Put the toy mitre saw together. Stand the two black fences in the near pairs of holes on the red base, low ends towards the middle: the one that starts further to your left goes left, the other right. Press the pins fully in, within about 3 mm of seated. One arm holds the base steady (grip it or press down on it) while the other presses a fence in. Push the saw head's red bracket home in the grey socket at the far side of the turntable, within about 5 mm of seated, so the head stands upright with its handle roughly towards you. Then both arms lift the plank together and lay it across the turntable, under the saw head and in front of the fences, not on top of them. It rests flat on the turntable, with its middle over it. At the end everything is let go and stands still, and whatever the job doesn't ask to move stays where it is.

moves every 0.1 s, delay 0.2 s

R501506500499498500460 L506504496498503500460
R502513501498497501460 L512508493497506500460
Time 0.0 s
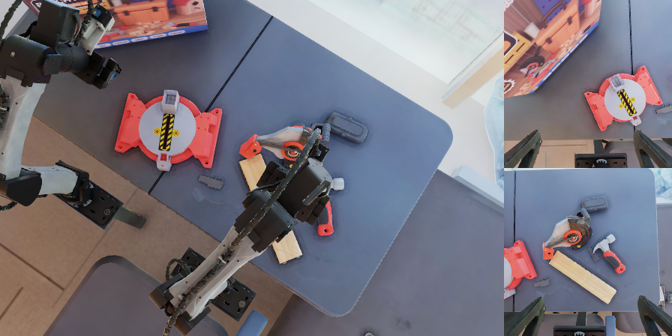C579 R520764297526588540584500445093 L414765366525589538582501442093

R504522502496494501464 L520515487494511501460
R506527503495492501484 L527520482491515501468
R508532505494490500492 L532523479489518501477
R509536506494488501500 L534525477488519500492
R508528506496489500500 L527520480490515500500
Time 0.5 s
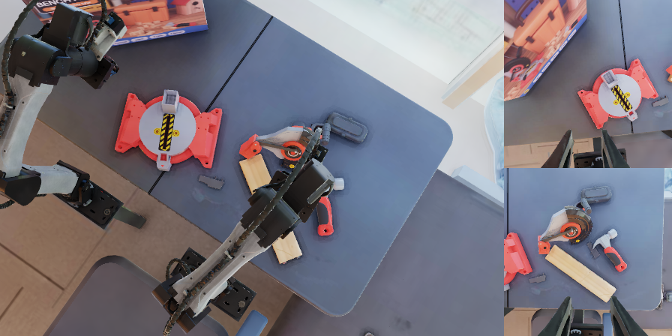C579 R521773296521591535586499450039 L421770362528591529574499433023

R509530506496489500500 L526519480490515500500
R509533507496487500500 L526518480490516500500
R508533507495488501500 L525518480491515500500
R509537507494487501500 L526520479490516500500
R509538507494486501500 L527520478490516500500
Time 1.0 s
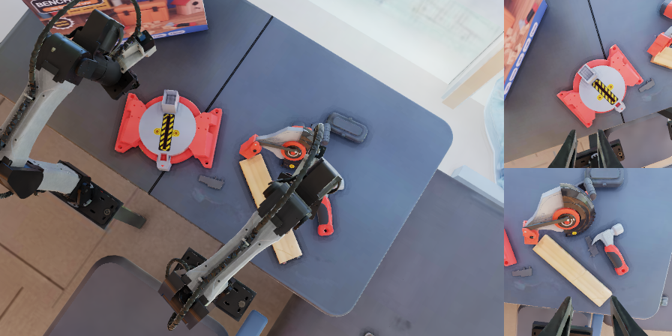C579 R523787297515595528592497461039 L432778355531594512559491420022

R508536506495487501500 L527518479490516499500
R509538505494487501500 L527519479489516500500
R510540505493486501500 L528519478489516500500
R509538504493487501500 L526518478490515500500
R509540503493487501500 L527518477489516499500
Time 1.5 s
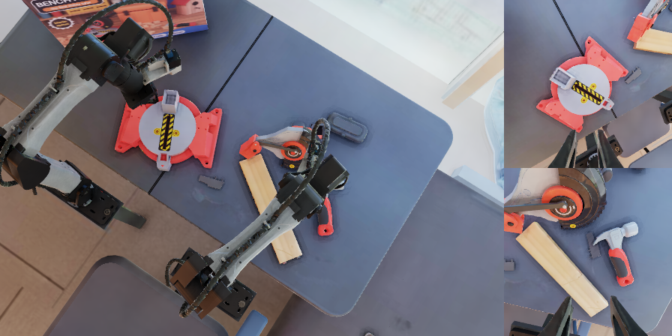C579 R526802299508597521597498476039 L442785349530595496543483411022

R509541503493487500500 L528518476489517499500
R507535502494489500500 L525517478489516500500
R506533502495490500500 L525516477489516500500
R505527501496492500500 L524512479490515499500
R504525501497494500500 L523508481491514498500
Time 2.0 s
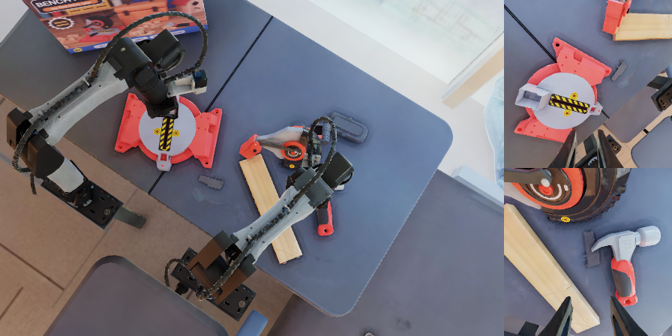C579 R529817299503599513599498489039 L452794342525595480526473407022

R502520500497495501500 L519504484492511497500
R500516499498496501500 L515503486493509498500
R499513499499497501500 L513501487493508498500
R498512498 L512501487494508498500
R497511498 L510501487494507499500
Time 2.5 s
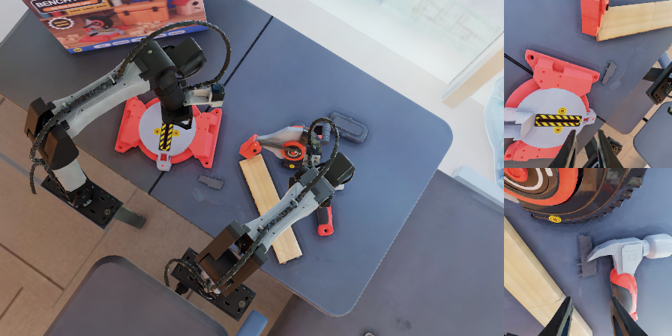C579 R530823300504599512600497493039 L459798338523593471514467407022

R497510498 L509501488494506499500
R497510498 L509500489494506499500
R497510497498499502500 L508500489494505500500
R496510497498499502500 L507500489494505500500
R496508497498499502500 L504498489494504500500
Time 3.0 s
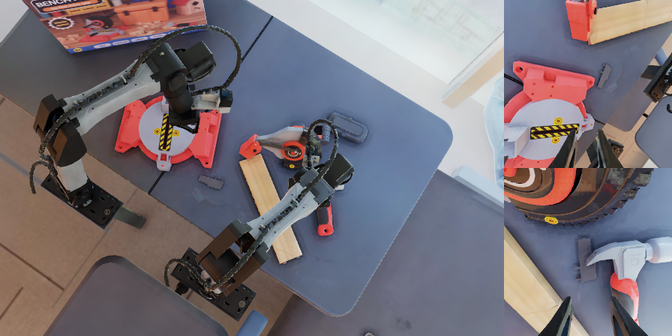C579 R531826300504599512600497494039 L462800336521592467508465407022

R496507497498499502500 L502497490495503500500
R496506497498499502500 L500496491495502500500
R496506497498499503500 L500495492496502500500
R495506496498499503500 L500495492496502500500
R495505496498499503500 L500496492496502501500
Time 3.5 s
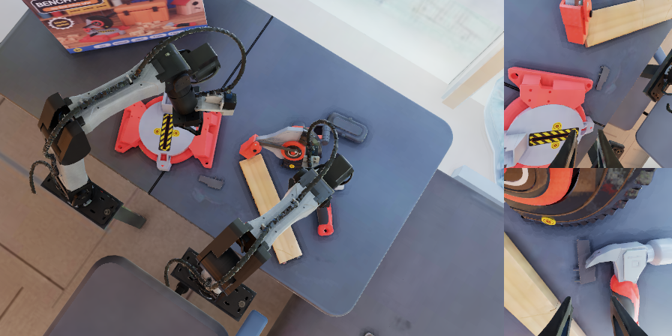C579 R531826300505599513600496494039 L464801335521591465505464407022

R495504497498499503500 L499497493496501501500
R496502498 L498499494497501501500
R497501499 L498500497
R498500499 L499500498
L499500500
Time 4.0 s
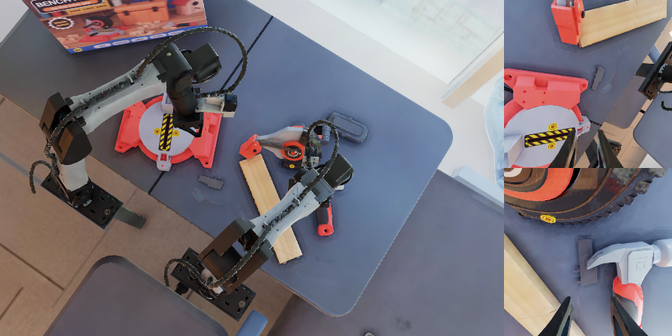C579 R530828300503599511600498495039 L464800334520590462504461408022

hold
hold
hold
R501499501
R501499502
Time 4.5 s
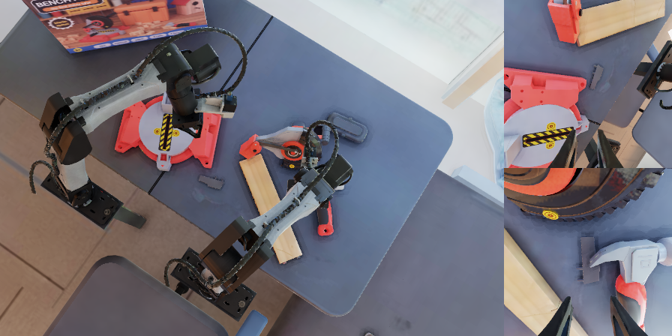C579 R530828299502599510600499495039 L464800333520590462504460408022

R501499502
R501498502
R501498502
R501498501
R501498501
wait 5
R499502499
R499505498
R498507498500499499500
R497509497
R496512495500498500500
R497511495
R498511497
R498512498
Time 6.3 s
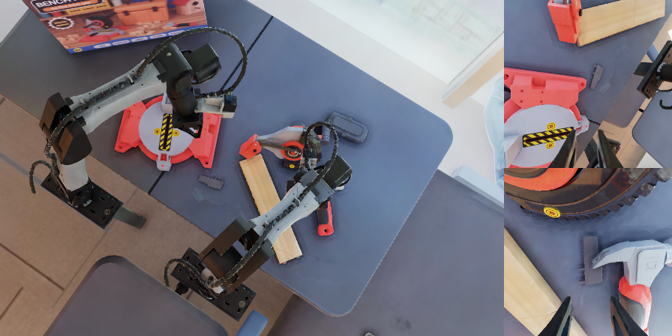C579 R529830299501599510600499496039 L464800333520590462504460408022

R499514499
R499515499
R499516499
R498517498
R498516498
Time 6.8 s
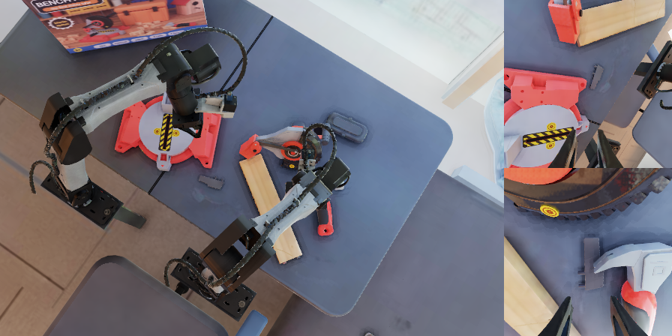C579 R529832299502599511600498497039 L464800333520590462504460408022

R498515498
R498515498
R498515498
R497515498
R498515498
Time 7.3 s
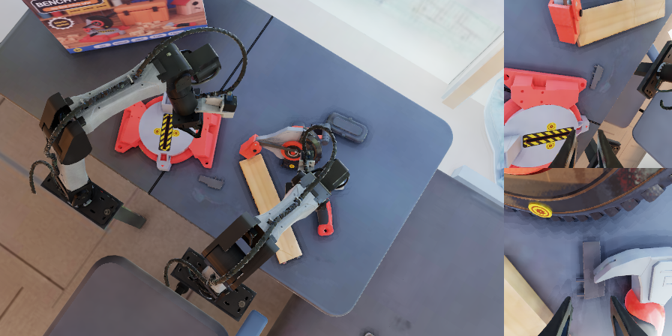C579 R529835299502599511600498497039 L464800333520590462504460408022

R497515497
R497515497
R497513497
R498510498
R498509498
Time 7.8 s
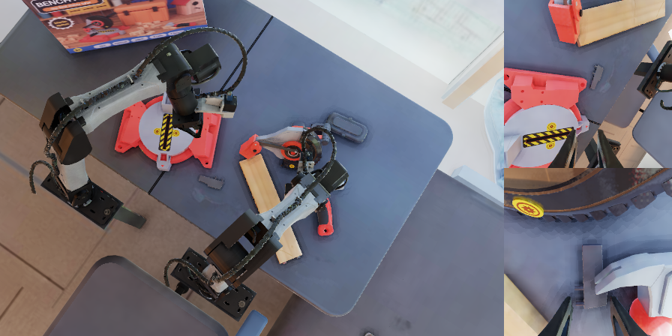C579 R529838299502599511600498497039 L464800333520590462504460408022

R500500500
hold
hold
hold
R499502499
R499502499
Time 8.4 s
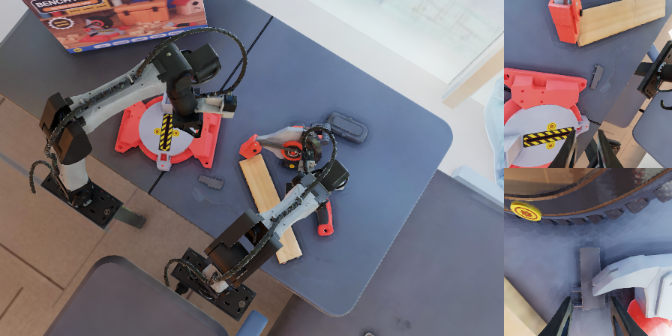C579 R530838299503599512600498497039 L464800333520590462504460408022

R499502499500500500473
R499502499500500500473
R499502499500500500484
R499502499500500500484
R499502493500495500484
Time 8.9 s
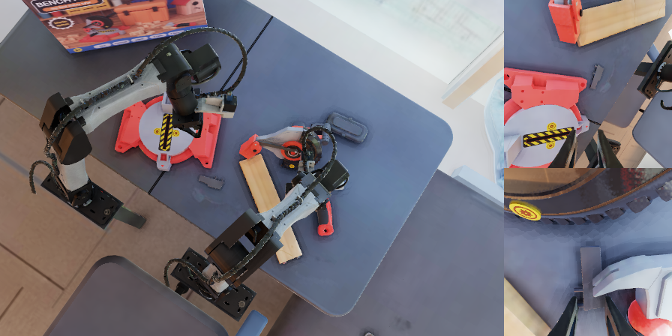C579 R530838299502599511600498497028 L464800333520590462504460408022

R499501486500489500490
R498501480500485500490
R498502475498483499490
R497502474497483499490
R496502476497484499490
R495502477497486499490
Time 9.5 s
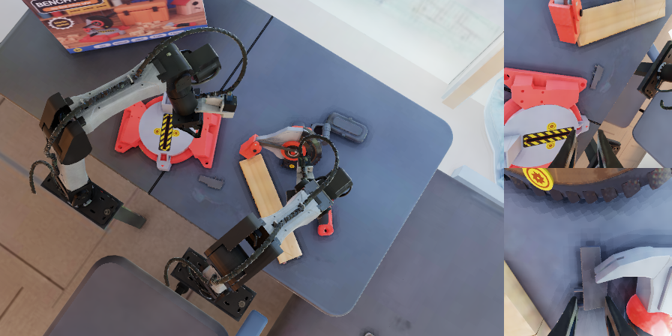C579 R530838296500599514599498512028 L464800333520590462504460408022

R494502481496490499490
R494502482496491500490
R495502482496491500490
R495502480496491500490
R494502479496491500490
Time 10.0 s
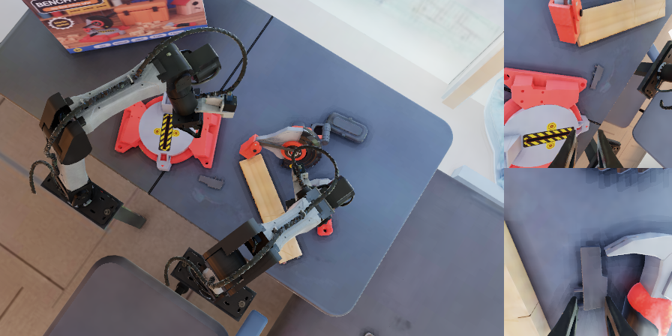C579 R531838292500599515597496526028 L464800333520590462504460408022

R493502481495493501490
R493502484495495501490
R493502486495497501490
R493502487495499501490
R494502487495500501490
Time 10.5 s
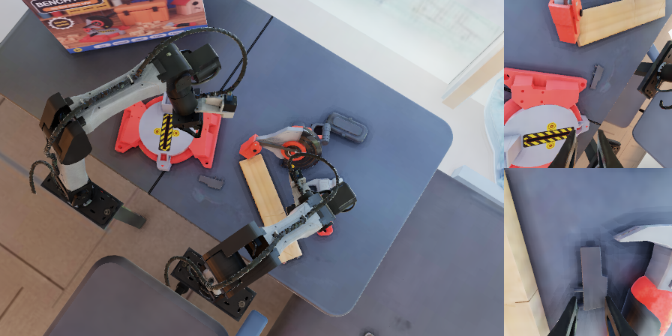C579 R531838290499599515594496533028 L464800333520590462504460408022

R494502487495500501490
R494502488496501501490
R494502491496501501490
R496502494497500501490
R497501496
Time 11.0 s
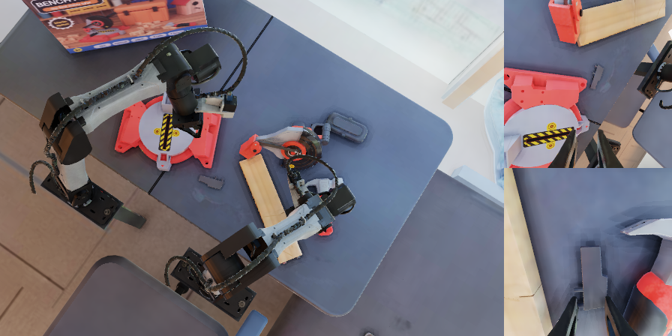C579 R530838288499599514594496534028 L464800333520590462504460408022

R498501498
R498501499
hold
hold
hold
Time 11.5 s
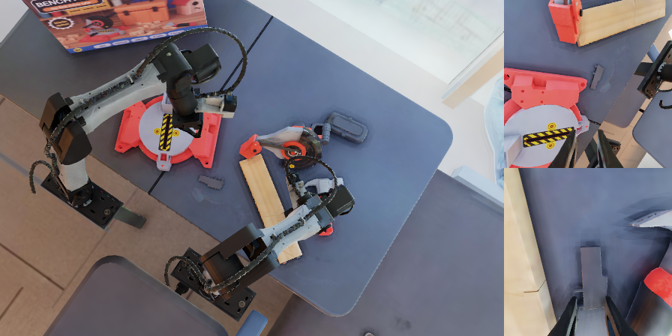C579 R530838287499599512594497534028 L464800333520590462504460408022

R499502500500500501514
R499502500500500501508
R498497502500500501505
R499491506
R498490516503500500500
R497489523504500500500
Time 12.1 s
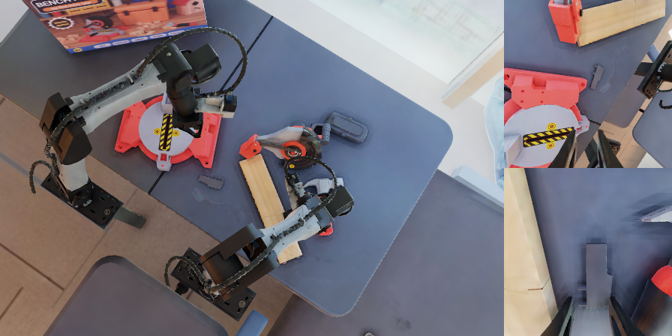C579 R528838285497599510594499534036 L464800333520590462504460408022

R499489525505500499500
R502490529506500498500
R505491530507501498500
R505491531508501497500
R507492527508501498500
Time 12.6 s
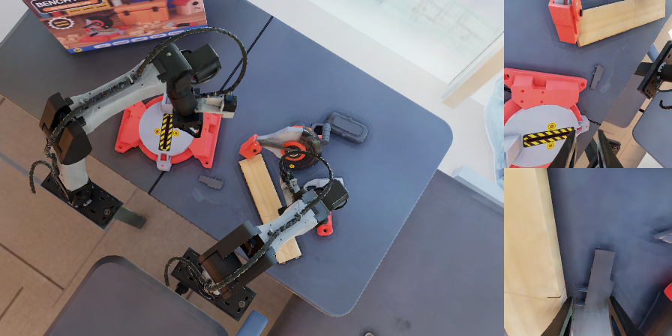C579 R525838288495600508594502535036 L464800333520590462504460408022

R507494526508501498500
R508495526508501498500
R508496528508500497500
R509496528509500497500
R509499526509500497500
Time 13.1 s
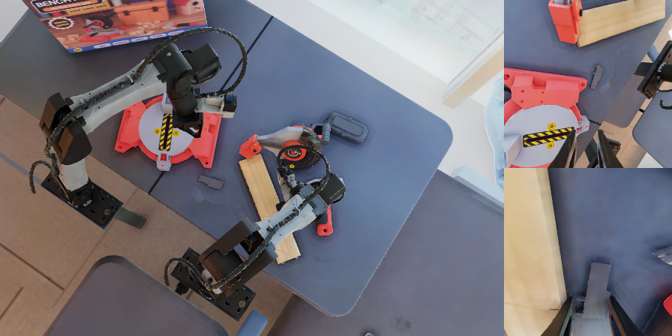C579 R523838291494600508594503535036 L464800333520590462504460408022

R510501524509501497500
R510501524508500497500
R509501523508500497500
R509501523508500497500
R509501523508500497500
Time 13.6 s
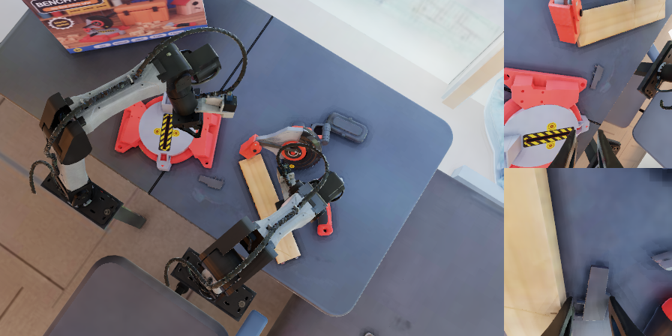C579 R523838291494600508594503535036 L464800333520590462504460408022

R509501523508500497500
R509501523508499497500
R509501523508499497500
R509501523508499497500
R504496511508499497500 L501501499
R499491499508499497500 L502502498499500501500
R499483502507500497500 L503503497498501501500
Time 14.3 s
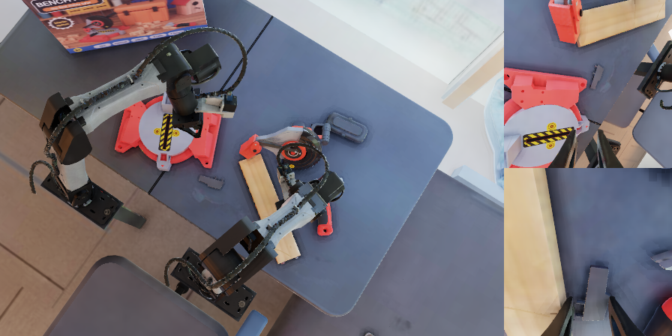C579 R523838291494600508594503534036 L464800333520590462504460408022

R500474507506501498500 L504504496498501501500
R505466520504504497500 L506503494497502501500
R507462527502507496500 L506501494497502500500
R508465528502507495500 L506499495498502500500
R505471527501509495500 L505499494497502500500
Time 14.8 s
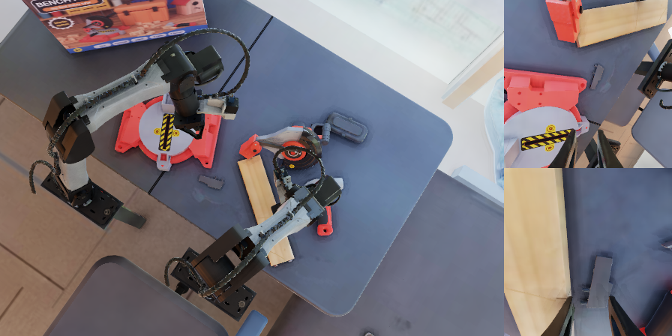C579 R521833290494600507594503533036 L465802333518590460503459409022

R503477523499511495500 L505499493497502500500
R504480524499511494500 L505500492497503500500
R506484522501509495500 L504499492497502500500
R508492517502507496500 L504498493497502500500
R508498514503504497500 L503497494496502500500
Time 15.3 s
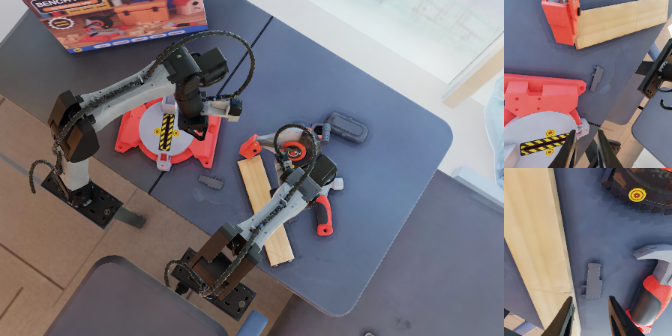C579 R520826296498600502597502525036 L466803332516590459502459409022

R509501515504502496500 L503498494496502500500
R508502516505501496500 L503498493496502500500
R508504517506501496500 L503498492496502500500
R508504517506501496500 L503497492497502499500
R508502517506501496500 L503497493497501499500
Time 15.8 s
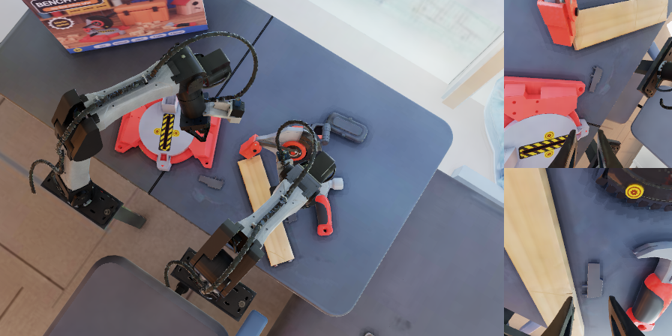C579 R520827295498600500598502522036 L467804332515590458502457410022

R509499517506501496500 L502497494497501499500
R508498517506501496500 L502497495
R508498517506500496500 L501497495
R508498517506500496500 L501497495
R507498514505500497500 L501497496
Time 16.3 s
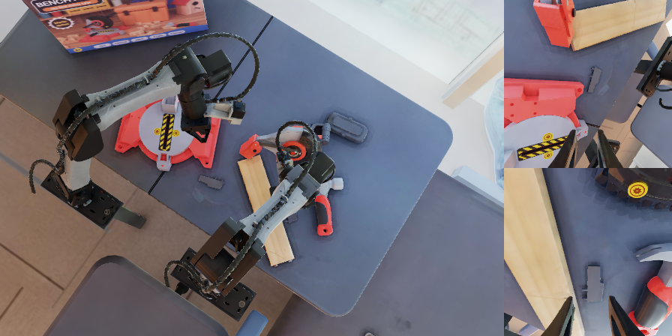C579 R520829296498600501598502521036 L467803331515589457501457410022

R506497511504501498500 L501498497
R504497508503501499500 L501499498
R503496506
R502496505
R500497503
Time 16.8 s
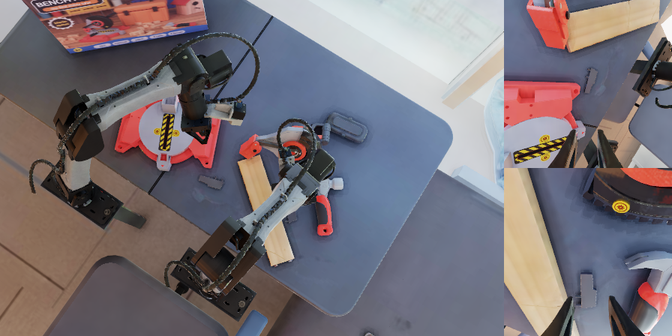C579 R521829298501600504598498521036 L467803330515588455500455411022

hold
hold
hold
hold
hold
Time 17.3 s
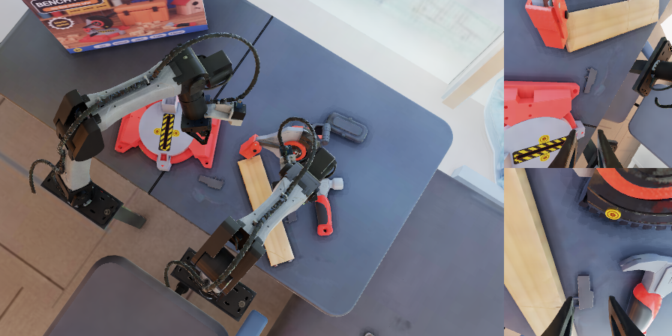C579 R522828300501600505598498521036 L467803330515588455500455411022

R497503498500500500489
R495505497500501500489
R494507496500502500494
R492509494
R494511495
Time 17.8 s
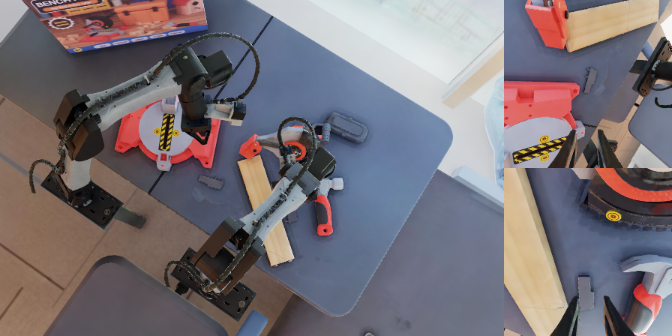C579 R521829300501600505598498520025 L467803330515588455500455411022

R496510497
R499509499
R499509499
R499511498
R498513497
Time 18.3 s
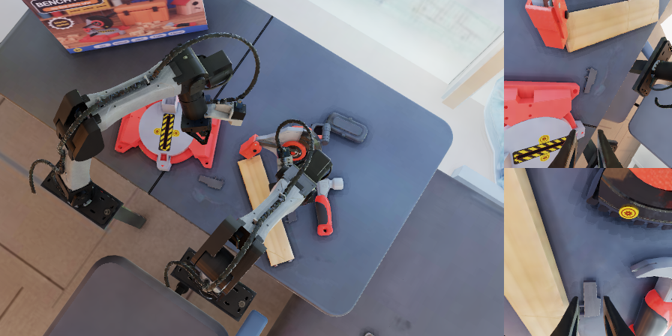C579 R520832299501600505598498519025 L467803330515588455500455411022

R498512497
R498510497
R498508497
R498506496
R497506495
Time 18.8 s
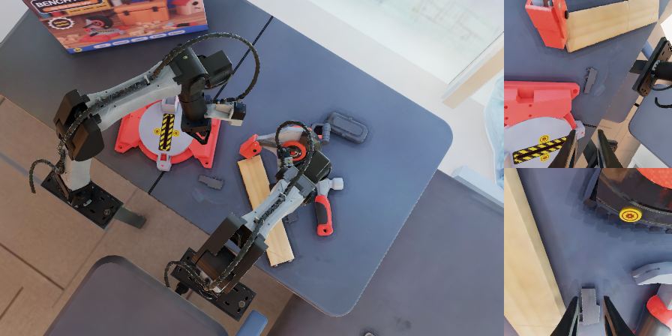C579 R520834299502600506598497519025 L467803330515588455500455411022

R497505496
R499503498
hold
hold
hold
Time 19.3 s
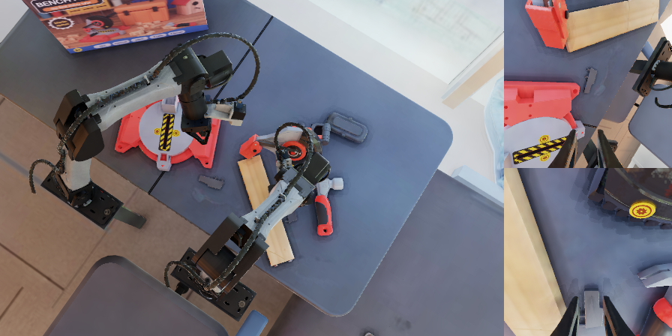C579 R520835299501600505598498519025 L467803330515588455500455411022

hold
R500503498
R500506497
R500506497
R502506498
R503505500
R503506500
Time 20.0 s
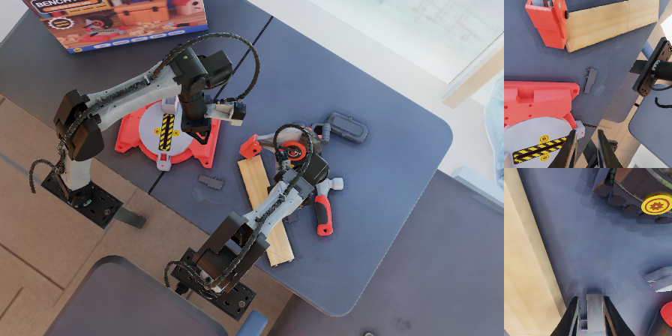C579 R519837298501600505598499519025 L467803330515588455500455411022

R502507500
R502509499
R500500500
R500500500
R500499500
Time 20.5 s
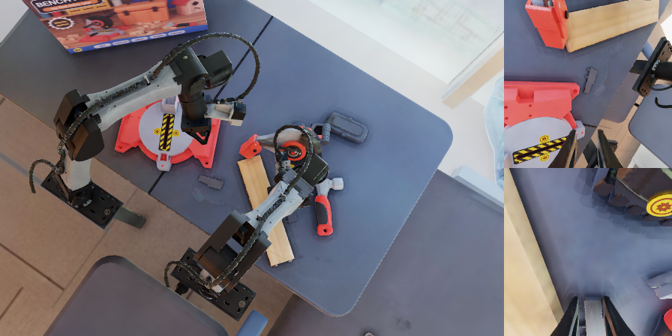C579 R519838298501600505598498519025 L467803330515588455500455411022

R501498500
R501497500
R501496500
R501495500
R501495500
R501494500
R501494500
R501494500500500500483
R501495500500500500483 L500500501501500499500
R502495500500500499491 L501501501
R502495501501500499492 L501501502502500498500
R504493501501500499492 L500501501502500497500
R507492501501500499492 L499501501502500497500
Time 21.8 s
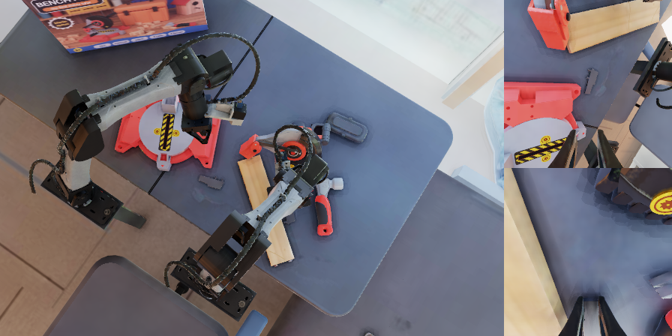C579 R519838298500600505598499519016 L468803331516588456499456410022

R512492501 L497501500
R515494501 L497499500501501498500
R517491499 L497498499
R516489498 L496498498499501499500
R509482498 L496499498499502500500
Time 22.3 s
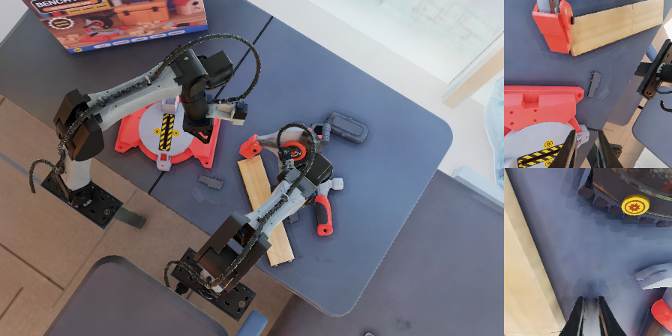C579 R522835298502600506598497518016 L469805331517589457499457410022

R503478497 L496500497498502501500
R489478500503493499490 L496501496498502502500
R478478503507489497490 L496502496497501503500
R468481508511484494490 L496502496497501503500
R460488512513480493490 L496502496497501503500
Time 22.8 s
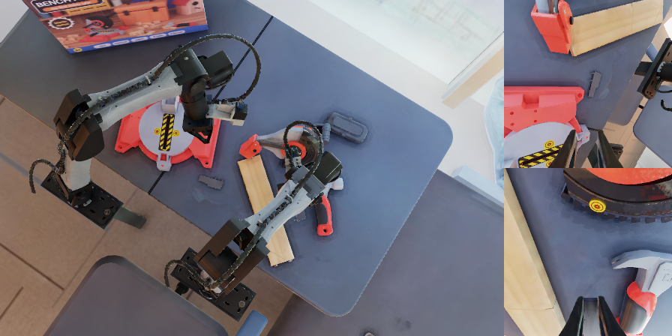C579 R524827299504600509598495521016 L468805331516589457498456410022

R459496515515479492490 L497501496497501502500
R462498518517479491490 L497502496497501502500
R466497521518480490490 L498502495497501502500
R467495524519480490490 L498502494497501502500
R468495525520480489490 L498502494497501501500
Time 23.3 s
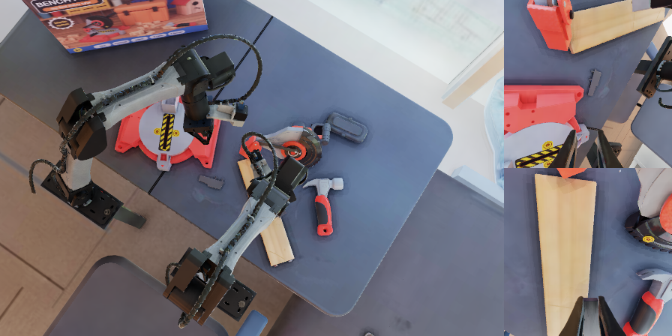C579 R506824301507597525589482543016 L468806331514588455499455411022

R467494525520480489490 L498502493
R468493525520481489490 L498503493
R469491526521481488490 L498504493
R470491526521482488490 L498505493
R471490526521483487490 L498505492
